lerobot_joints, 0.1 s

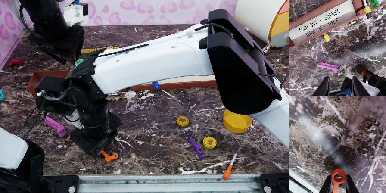R joints 78 137 115 -63 3 27, 104 165 28, 7 5 -100, 78 -62 2, 19. L joints -18 75 74 -76 0 3, 239 230 193, 18 -6 -98, -34 -94 -1, 35. Camera -219 45 540, 70 1 -72, 0 -100 -2
{"right_j1.pos": 78.1, "right_j2.pos": 137.1, "right_j3.pos": 114.7, "right_j4.pos": -63.5, "right_j5.pos": 3.4, "right_j6.pos": 26.8, "right_grip.pos": 21, "left_j1.pos": -17.8, "left_j2.pos": 75.3, "left_j3.pos": 73.5, "left_j4.pos": -76.0, "left_j5.pos": 0.0, "left_j6.pos": 3.0, "left_grip.pos": 38}

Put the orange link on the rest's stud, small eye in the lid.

{"right_j1.pos": 75.6, "right_j2.pos": 126.4, "right_j3.pos": 103.4, "right_j4.pos": -59.1, "right_j5.pos": 3.2, "right_j6.pos": 23.7, "right_grip.pos": 15, "left_j1.pos": -17.8, "left_j2.pos": 75.3, "left_j3.pos": 73.5, "left_j4.pos": -76.0, "left_j5.pos": 0.0, "left_j6.pos": 3.0, "left_grip.pos": 37}
